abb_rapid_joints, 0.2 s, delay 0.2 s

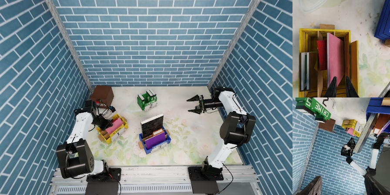R joints -12 108 93 -92 -69 52, 341 -224 255, 12 93 -35, -94 0 -34, 64. L joints 13 81 61 -62 28 53, 272 288 139, 24 -42 -87, -70 -70 15, 15. Camera -130 60 895, 65 -1 -76, -1 -100 1
T_ROB_R: MoveAbsJ [-12.4,107.6,93.3,-91.6,-69.0,52.4], vmax, fine, tool0;
T_ROB_R: g_MoveTo 63.9;
T_ROB_L: MoveAbsJ [12.8,80.9,60.9,-61.6,27.6,53.2], vmax, fine, tool0;
T_ROB_L: g_MoveTo 15.3;

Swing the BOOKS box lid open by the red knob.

T_ROB_R: g_MoveTo 64.1;
T_ROB_L: MoveAbsJ [12.8,80.6,61.9,-62.0,27.6,52.9], vmax, fine, tool0;
T_ROB_L: g_MoveTo 15.1;
